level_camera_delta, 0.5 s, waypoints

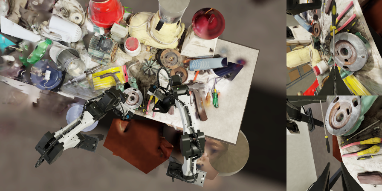R 62 1328 120, -62 74 -26, 45 61 65, 25. L -89 1320 182, 57 74 37, -53 67 -52, 1. Camera 1449, 0 99 14, 100 0 0

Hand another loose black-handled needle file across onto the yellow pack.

R614493499524525455500 L359507519476427487499
